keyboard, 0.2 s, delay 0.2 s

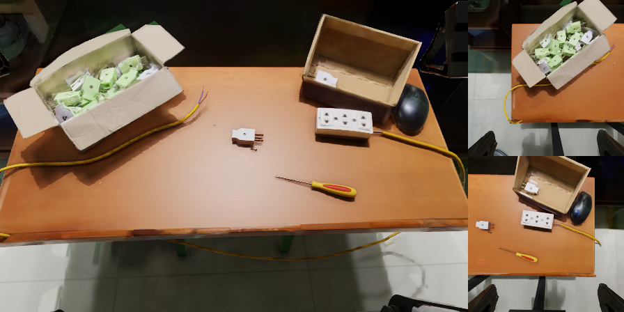R 263 268 257, -4 90 43, 100 2 5, 93. L -280 253 232, -3 87 48, 100 2 4, 93. Camera 564, 1 89 46, 100 -1 0

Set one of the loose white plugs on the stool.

L> a4 f31 w23 k4 e11 j1 x19
